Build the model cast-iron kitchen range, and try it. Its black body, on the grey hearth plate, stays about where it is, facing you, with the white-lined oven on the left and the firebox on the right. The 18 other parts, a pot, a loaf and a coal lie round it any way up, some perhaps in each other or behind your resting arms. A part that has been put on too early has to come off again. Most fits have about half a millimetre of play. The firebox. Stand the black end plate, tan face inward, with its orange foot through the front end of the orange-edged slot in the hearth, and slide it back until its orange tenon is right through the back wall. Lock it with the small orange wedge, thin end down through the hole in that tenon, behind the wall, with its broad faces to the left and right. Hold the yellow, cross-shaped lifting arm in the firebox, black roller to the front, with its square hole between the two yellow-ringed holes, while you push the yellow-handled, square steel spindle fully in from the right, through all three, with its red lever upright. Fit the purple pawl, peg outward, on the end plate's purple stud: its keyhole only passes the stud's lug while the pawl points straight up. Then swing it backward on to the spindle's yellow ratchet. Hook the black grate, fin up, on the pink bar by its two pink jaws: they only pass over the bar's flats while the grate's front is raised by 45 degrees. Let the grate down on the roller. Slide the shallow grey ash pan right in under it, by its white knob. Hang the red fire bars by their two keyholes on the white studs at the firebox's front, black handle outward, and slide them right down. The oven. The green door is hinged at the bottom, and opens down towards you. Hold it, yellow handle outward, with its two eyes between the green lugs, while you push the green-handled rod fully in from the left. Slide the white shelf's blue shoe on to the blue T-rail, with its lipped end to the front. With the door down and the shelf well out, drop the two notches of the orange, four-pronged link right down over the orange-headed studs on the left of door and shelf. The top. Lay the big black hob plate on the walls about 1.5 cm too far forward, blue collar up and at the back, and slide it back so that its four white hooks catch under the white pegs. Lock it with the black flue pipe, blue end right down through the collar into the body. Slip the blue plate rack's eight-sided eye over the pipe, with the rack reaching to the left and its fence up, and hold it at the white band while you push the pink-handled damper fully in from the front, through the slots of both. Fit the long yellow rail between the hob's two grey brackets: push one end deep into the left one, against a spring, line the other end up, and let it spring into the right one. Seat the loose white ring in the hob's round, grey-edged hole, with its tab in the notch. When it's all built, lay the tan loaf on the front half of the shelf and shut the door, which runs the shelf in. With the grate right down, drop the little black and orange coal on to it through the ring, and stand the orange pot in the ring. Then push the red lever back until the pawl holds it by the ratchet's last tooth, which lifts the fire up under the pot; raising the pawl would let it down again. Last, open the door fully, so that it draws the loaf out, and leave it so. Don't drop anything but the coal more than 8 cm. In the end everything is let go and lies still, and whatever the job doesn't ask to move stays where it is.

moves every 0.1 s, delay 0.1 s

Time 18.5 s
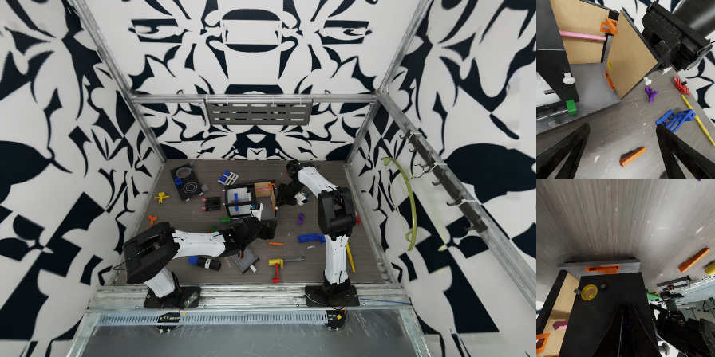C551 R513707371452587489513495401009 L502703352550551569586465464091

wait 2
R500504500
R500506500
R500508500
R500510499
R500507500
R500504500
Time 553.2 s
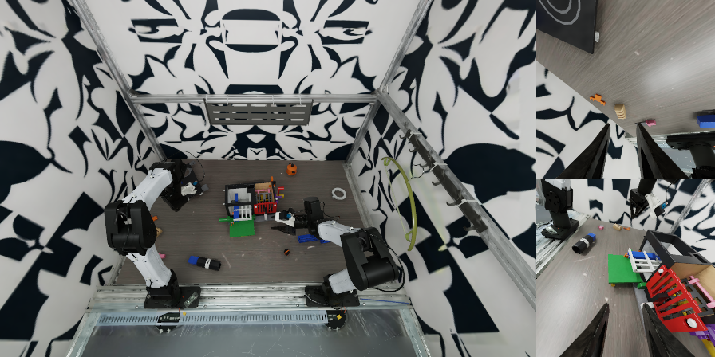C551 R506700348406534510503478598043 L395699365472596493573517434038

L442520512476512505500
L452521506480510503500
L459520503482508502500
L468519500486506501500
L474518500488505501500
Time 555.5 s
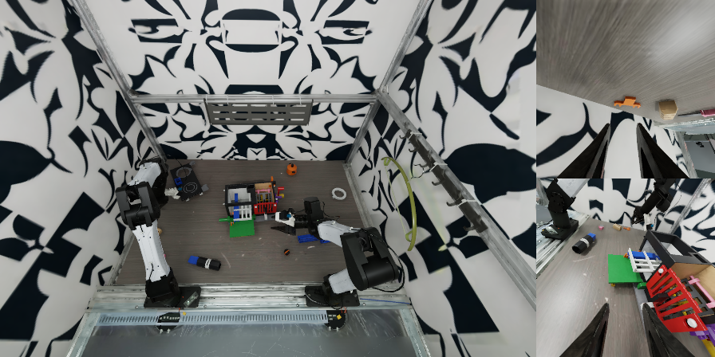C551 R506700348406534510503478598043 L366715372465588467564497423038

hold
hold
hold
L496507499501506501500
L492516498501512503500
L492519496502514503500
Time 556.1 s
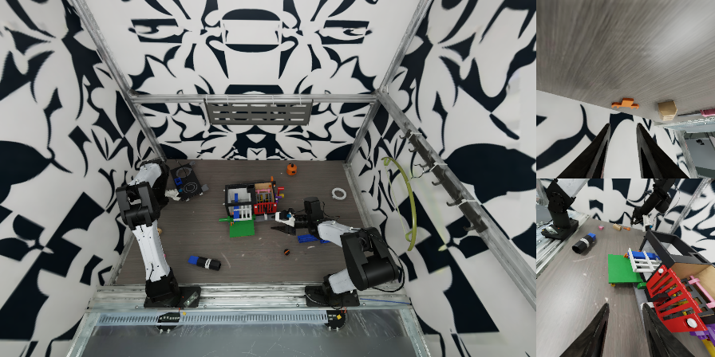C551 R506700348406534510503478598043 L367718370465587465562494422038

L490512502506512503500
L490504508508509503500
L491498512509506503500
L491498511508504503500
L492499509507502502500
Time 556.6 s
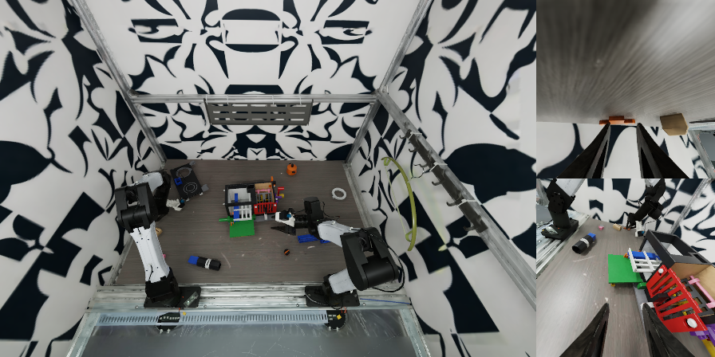C551 R506700348406534510503478598043 L365725365461586467552491415038

L492499507506501502500
L492499506506500502500
L493499505505500502500
L493501504505499502500
L493501503504499502500
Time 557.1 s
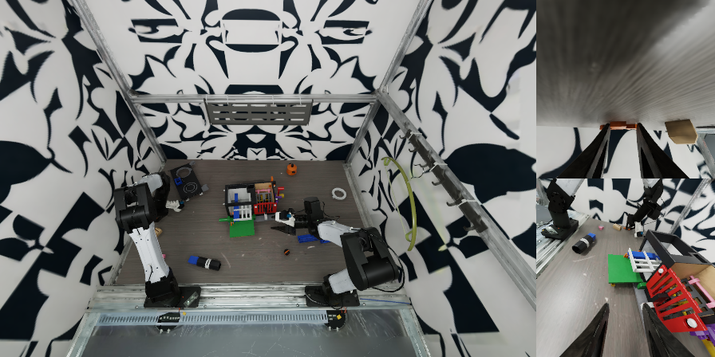C551 R506700348406534510503478598043 L364727365460586469551493414038

L493501503504499502500
L494501503503499502500
L494501503503499502500
L494501503503499502500
L494501503503499502500
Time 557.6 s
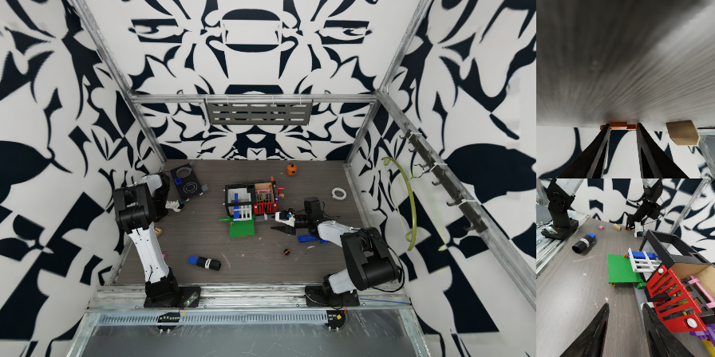C551 R506700348406534510503478598043 L364727365460586470551494414038

L495501503503499501500
L496500503
L497500503
L499500502
L499500502
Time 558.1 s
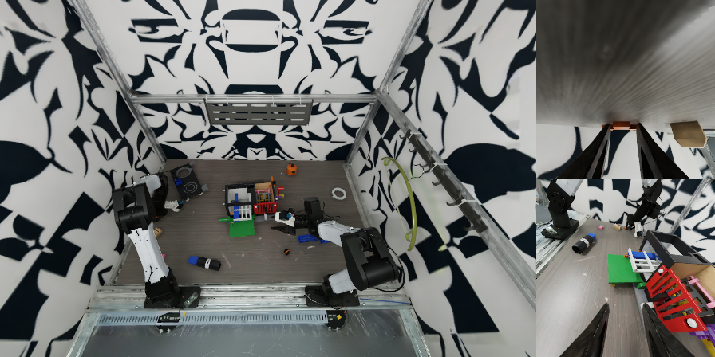C551 R506700348406534510503478598043 L363727365459587471551495414038

L500500502
L500500502501499501462
L500500502501499501462
L500500502501499501481
L500500502501499501481
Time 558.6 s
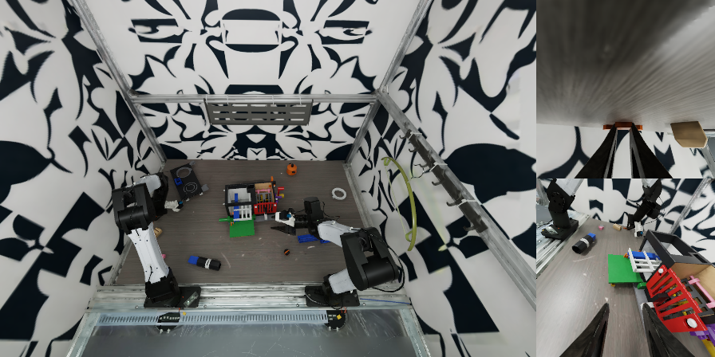C551 R506700348406534510503478598043 L363727365459587471552495414019

L500500502501499501481
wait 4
L500500502
hold
hold
L499500502
L503488497499499499490
L506476492497498497490
L515469490498496494490
L524462489499495490490
L542453487503490483490
L557447485506487478490
L572443482509484473490
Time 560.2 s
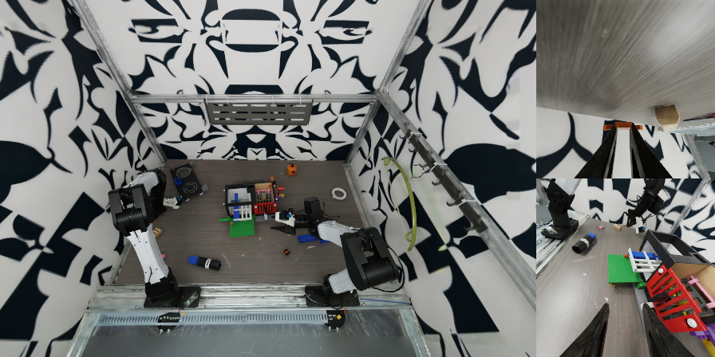C551 R506700348406534510503478598043 L367720363467590470559494419019

L584443481510483470490
L594448478510483466490
L598456474508483464490
L602465471505484460490
L603470473504484458490
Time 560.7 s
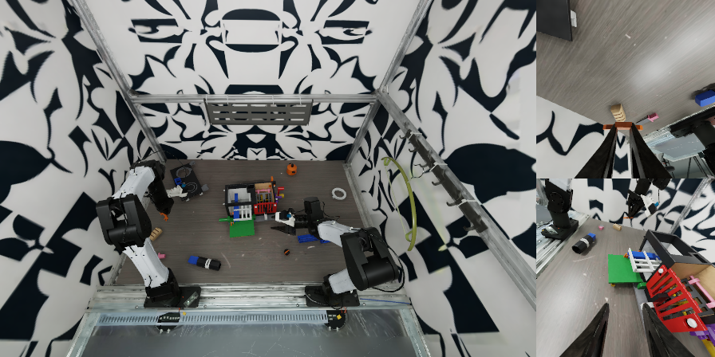C551 R506700348406534510503478598043 L392701359500599485571489431019

L604474478505487456490
L603476482506490455490
L599481488510496455490
L595486493513501456490
L584493493515508460490
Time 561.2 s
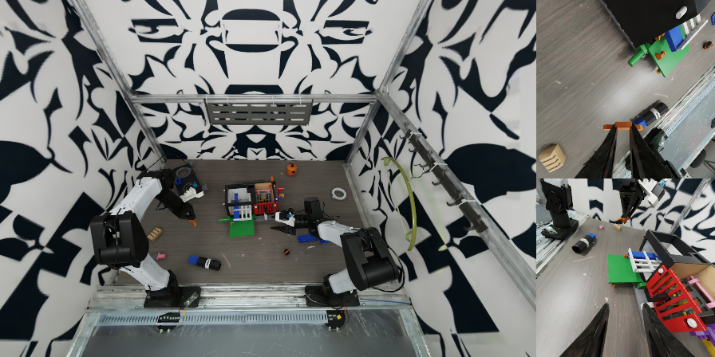C551 R506700348406534510503478598043 L426697350544590494569462438019

L576497494517513464490
L562497496519515469490
L552495498520517474490
L541490503522517478490
L535488505524517481490
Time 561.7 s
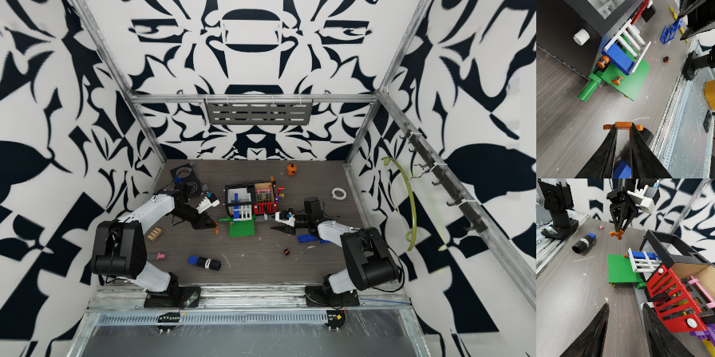C551 R506700348406534510503478598043 L447703346569572498547453425019

L530486505524516484490
L527485505524516486490
L525482506523515487490
L523481507523515488490
L521481506522514489490
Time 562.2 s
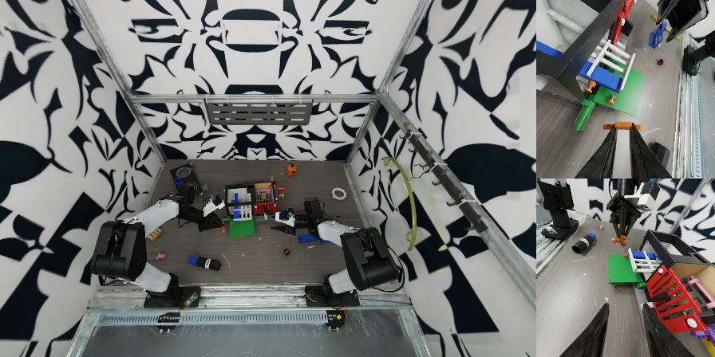C551 R506700348406534510503478598043 L454704348575566503532467411019

L519480505521514490490
L518480505520514490490
L518479504519513491490
L517480504518513492490
L517480503518512492490
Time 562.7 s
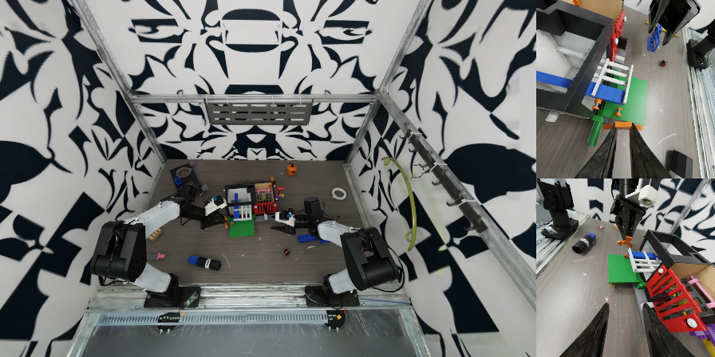C551 R506700348406534510503478598043 L456702352578562509523484404019

L515480503517512492490
L515480502516512493490
L515480502515512493490
L515480501515511493490
L514480502514510493490
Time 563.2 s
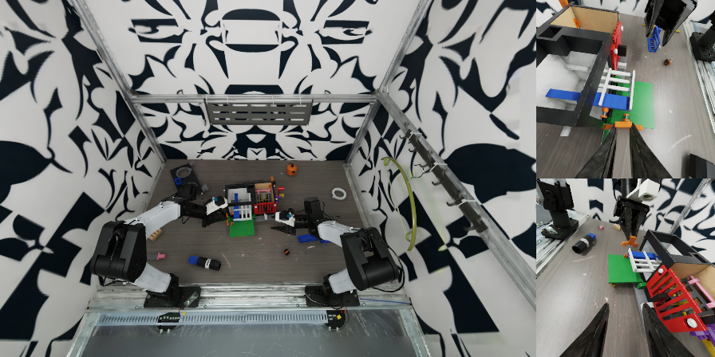C551 R506700348406534510503478598043 L458701355579560513518498402019

L514481502514510493490
L514482501513510493490
L514482501513510494490
L514485501512510494490
L513487502512509494490
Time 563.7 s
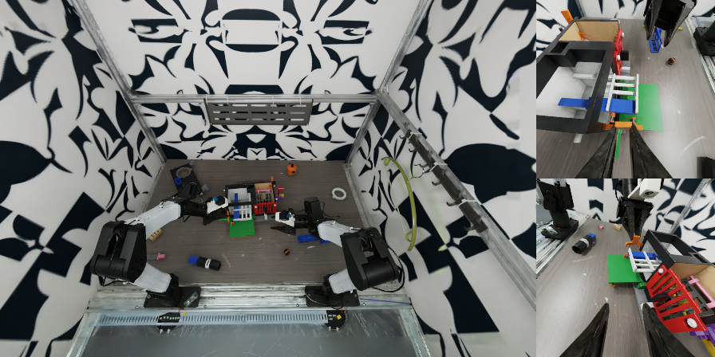C551 R506700348406534510503478598043 L458699357579559516515507401019

L511493501510508494490
L509499501507507494490
L508498501506506495490
L509496500505506495490
L509493500505506495490
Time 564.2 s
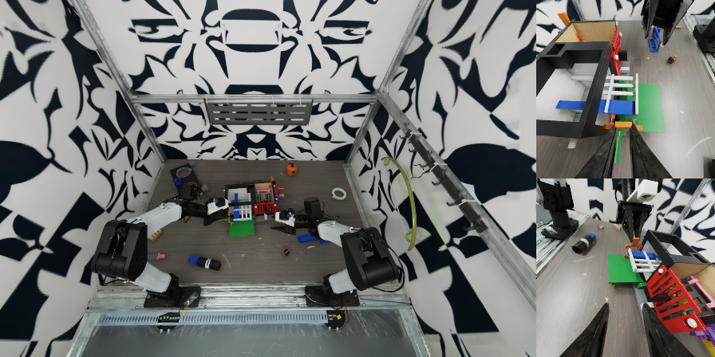C551 R506700348406534510503478598043 L459701357580557516513510401019

L509492500505506495490
L509492500505506496490
L509492500505506496490
L508492500505506496490
L506493501504504496490
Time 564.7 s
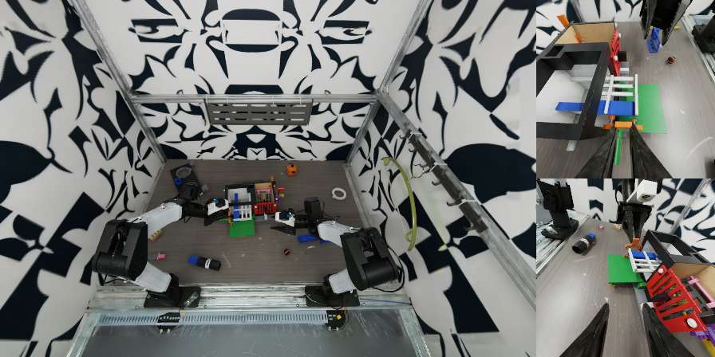C551 R506700348406534510503478598043 L459701357581556516511511401019

L505494501503503497490
L503495499
L502498498
L501499498
hold
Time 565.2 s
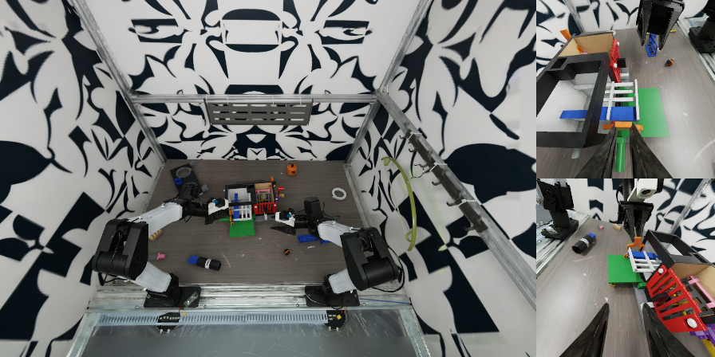C551 R506700348406534510503478598043 L461699358584552516508516402019

L500501498
L499502497
L499502498
L499501499
hold
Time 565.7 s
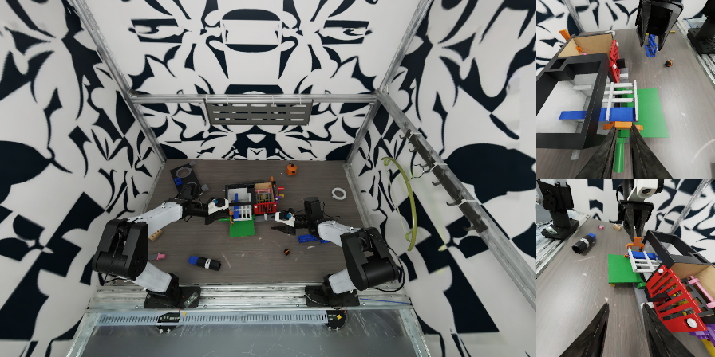C551 R506700348406534510503478598043 L461699358584553515508515401019

hold
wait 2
L500503501500500499490
L501506500500500497490
L501508500500501496490
L501507499500501496490
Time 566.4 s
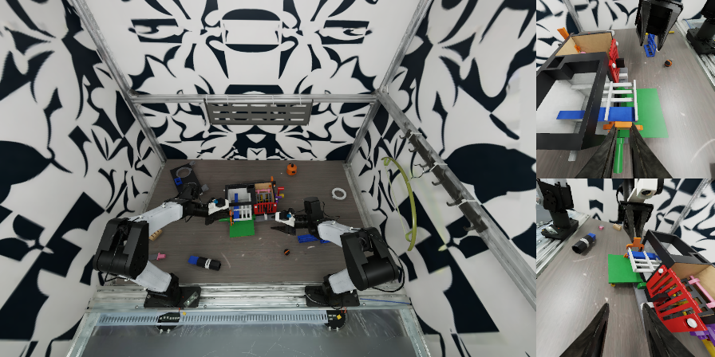C551 R506700348406534510503478598043 L461700358584552514508514401019

L501506497
L500505497
L500504497
L499505496
L499505496
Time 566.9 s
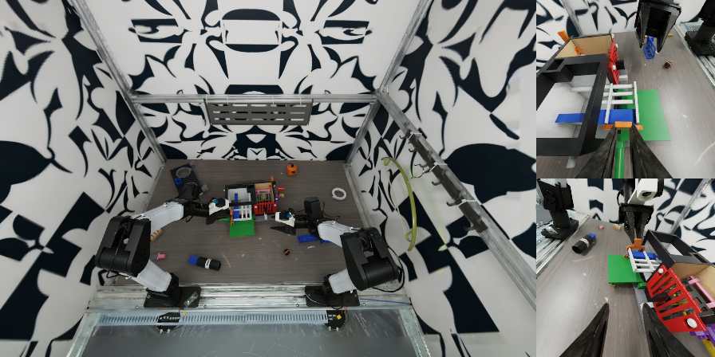C551 R506700348406534510503478598043 L462700358586550513507514401019

L499504497
L499502499
hold
hold
hold
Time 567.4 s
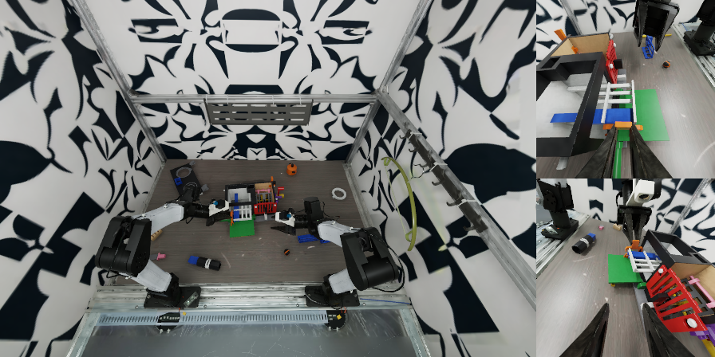C551 R506700348406534510503478598043 L462701357586550513507514401019

hold
hold
hold
hold
L499501500500499501490
L499501501
L498501501
L499500502
L499500502
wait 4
L499502502
L499504502
L499507502
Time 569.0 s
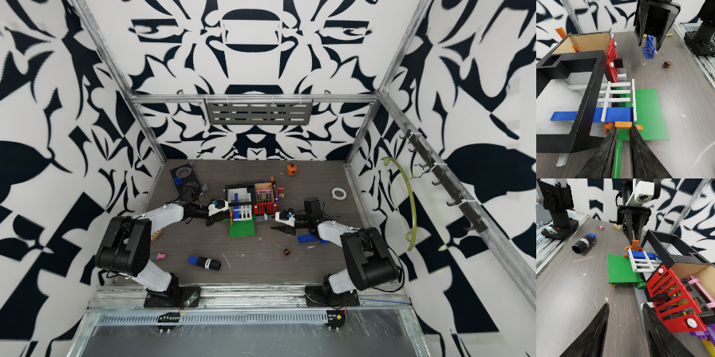C551 R506700348406534510503478598043 L462701357586549513508513401019

L499509502
L499509501
L499506500
L499504500
L499504500
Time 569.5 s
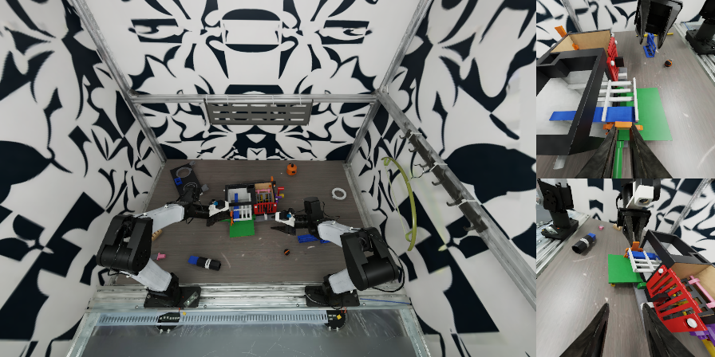C551 R506700348406534510503478598043 L462703358586549514508514401019

L499504500
L499504500
L499504500
L499504500
L499504500
L499504500
L499504500
L499504500
L499504500
L499505500
L499505500
L498505500
L498505500
L498505500
L498505500
L498505500
L498505500
L498505500
L498504500
L498504500
L498507500
L498509501
L498509501
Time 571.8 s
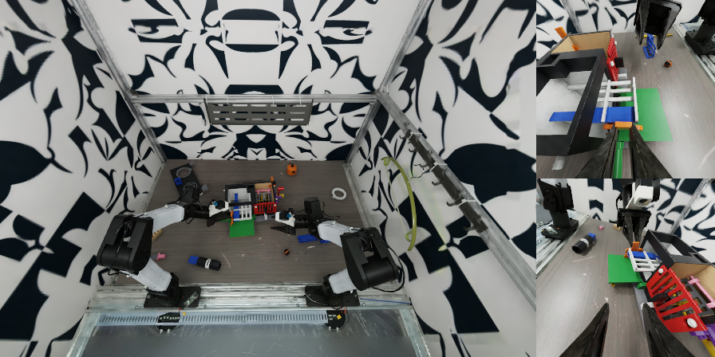C551 R506700348406534510503478598043 L462703358587548513507514401019

L498508500
L500500500500500500490
hold
L499500500
L499499499
L498498499
L498498498
L498498498
L498498498
L498498498
L497496496498499502490
L495495493496498504490
L495490495497498504490
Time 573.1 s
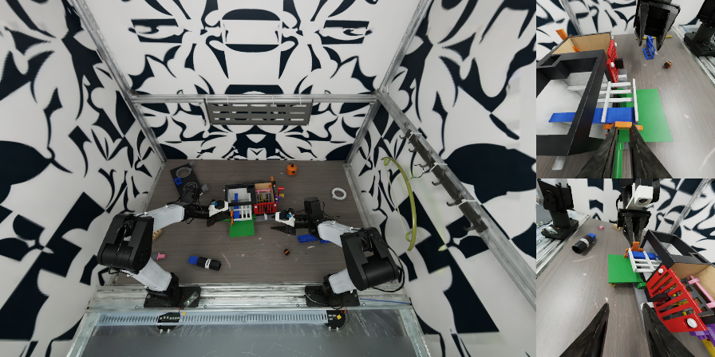C551 R506700348406534510503478598043 L462703358587547513507514401019

L495485496499498503490
L498487498
L499491499
L500492500
L501491500
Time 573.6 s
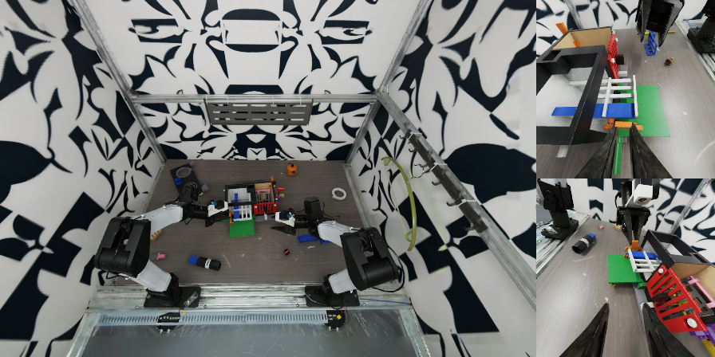C551 R506700348406534510503478598043 L460702357585551515509514401019

L502491499
L502491499
L502491499
L502491498
L502491499
L502491499
L502491500
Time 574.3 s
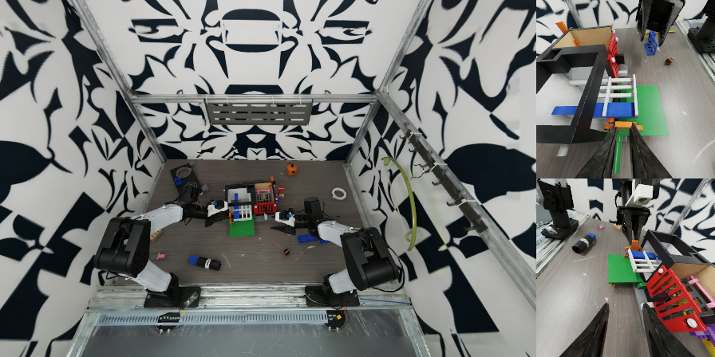C551 R506700348406534510503478598043 L460702357584552515509513401019

L502493500
L502494501
L502495502503501498490
L502495502503501498490
L502496502502501498490
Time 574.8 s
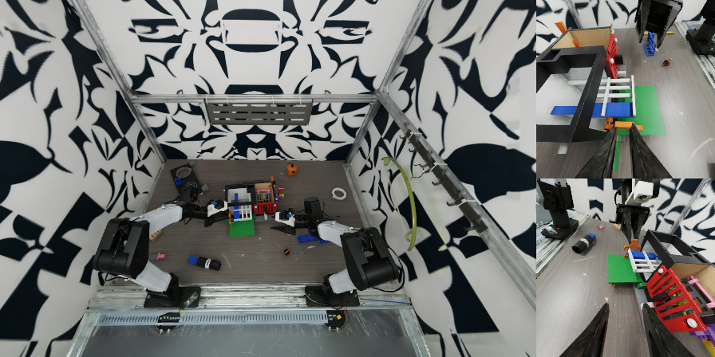C551 R506700348406534510503478598043 L460701356584552514509512401019

L502497502
L501498502
L501499502
hold
hold
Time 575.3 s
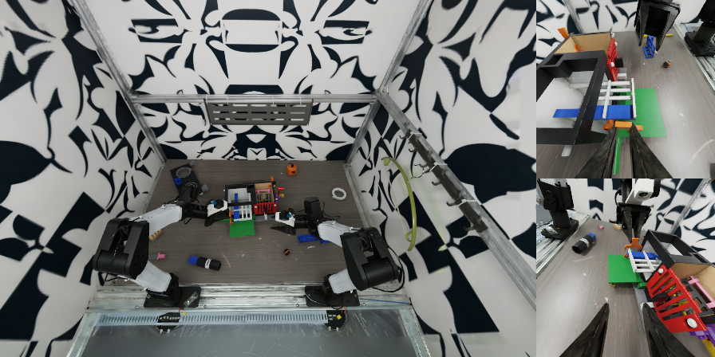C551 R506700348406534510503478598043 L460700356585550514509513401019

hold
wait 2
L501502499
L503502499500501500490
L503502499
L502502499
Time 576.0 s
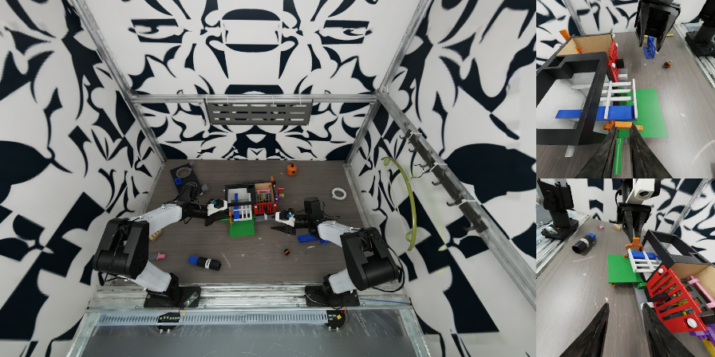C551 R506700348406534510503478598043 L461700357586550515509514401019

L501503499
L501503498
L501503498
L501503498
L501503498
L501503498
L501503498
L500503499
L500503499
L500502499
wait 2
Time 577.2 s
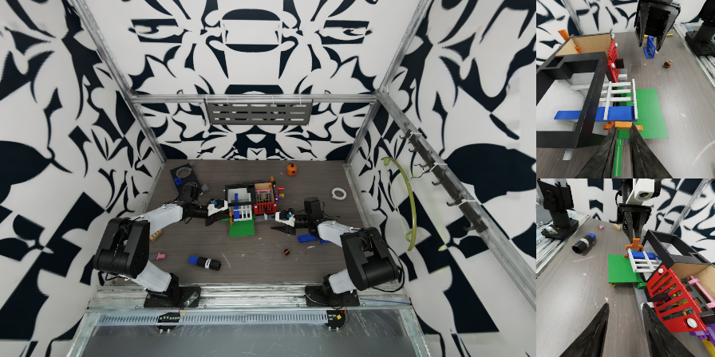C551 R506700348406534510503478598043 L461700357586550514508514401019

hold
L499501500499499499490
L498502500
L498502500
L498502500
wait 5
L500503500
L501505500
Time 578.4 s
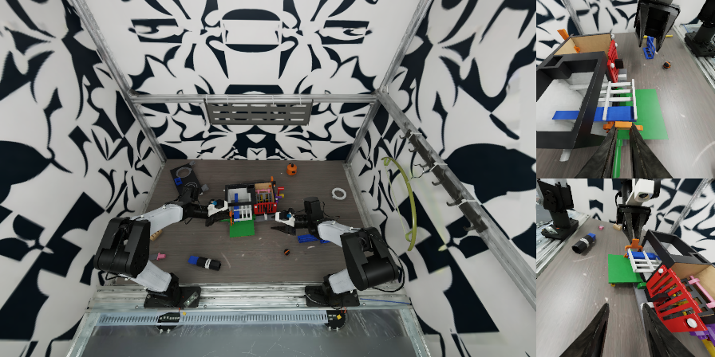C551 R506700348406534510503478598043 L461701357586549514508513401020

L500506500
L500506501
L500504501
L500502501
hold
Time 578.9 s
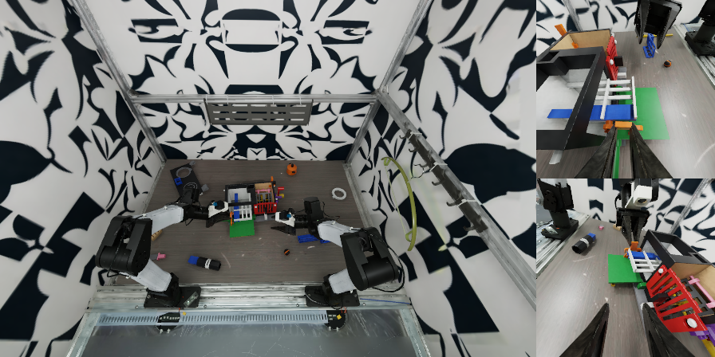C551 R506700348406534510503478598043 L461703357586549514509513401020

hold
hold
L500501501
L500502501
hold
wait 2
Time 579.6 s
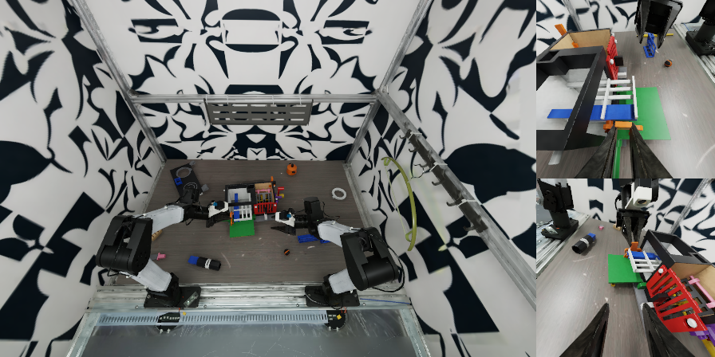C551 R506700348406534510503478598043 L461703357586549514509513401020

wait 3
L499503501
L498505501
L498504501
L498503500
L498502500
L498501500
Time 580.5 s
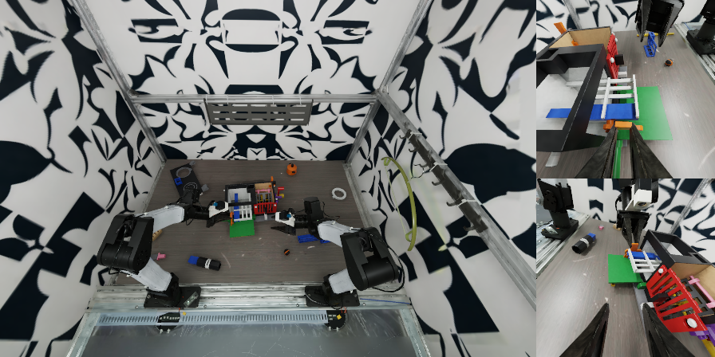C551 R506700348406534510503478598043 L461704357586549514509513401020

L498501500
L498501500
L498501500
hold
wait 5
L499501499500499501490
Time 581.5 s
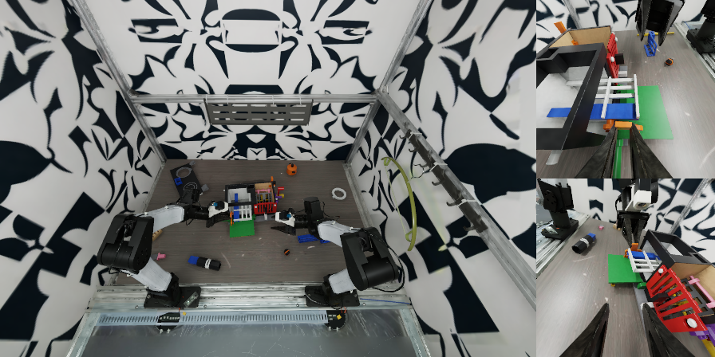C551 R506700348406534510503478598043 L461704357586549514508514401020

hold
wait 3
L500499501505499502490
L501498503510500502490
L500498503513499503490
L501498504515499503490
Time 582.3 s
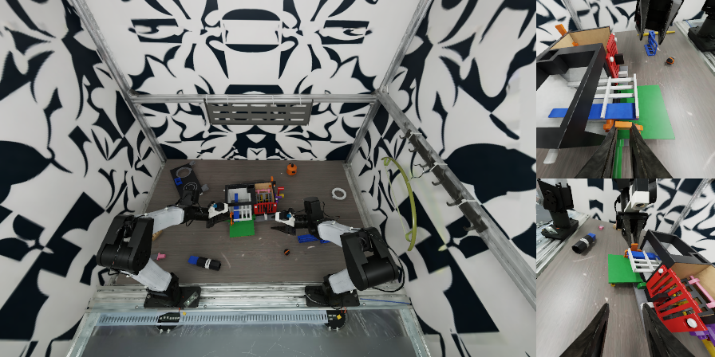C551 R506700348406534510503478598043 L461705357586548516508518402020

L500498504516499504490
L500499504517499504490
L501500502516499504490
L501502501515499504490
L500505502510499504490
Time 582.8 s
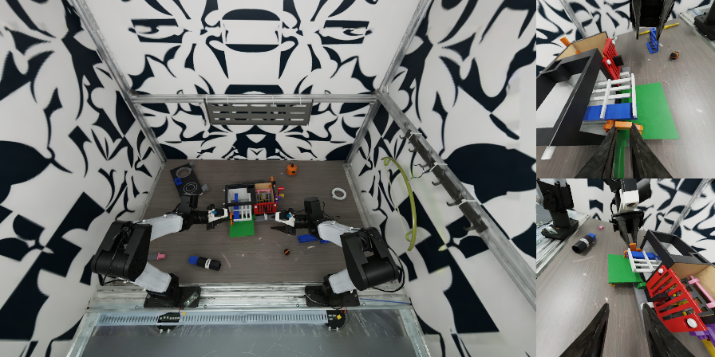C551 R506700348406534510503478598043 L461705356586545524508533406020

L498508503505499504490
L498508504502498504490
L499508503501499503490
L499508503501498503490
L499508503501498504490
